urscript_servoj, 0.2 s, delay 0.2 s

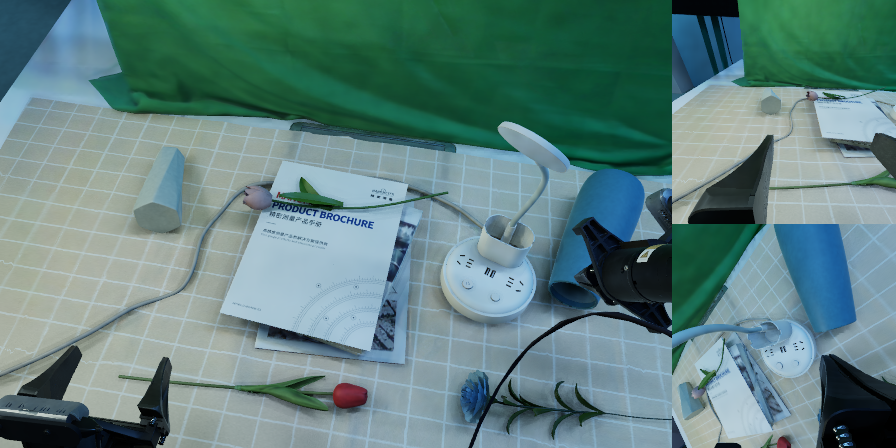R joints 8 95 -72 11 43 41, 406 -210 146, 43 19 -88, -55 -72 -42, 0. L joints -1 -1 1 1 15 -1, 181 307 160, 98 5 -21, 6 -100 4, 100. Camera 17 29 771, 54 11 -84, 20 -98 0
servoj([0.1481, 1.6650, -1.2499, 0.1989, 0.7583, 0.7209]) # right
rq_move(255) # right
servoj([-0.0198, -0.0232, 0.0128, 0.0135, 0.2574, -0.0236]) # left
rq_move(0) # left

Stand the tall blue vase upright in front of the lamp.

servoj([0.1910, 1.6702, -1.1903, -0.0935, 0.6148, 0.7084]) # right
rq_move(150) # right
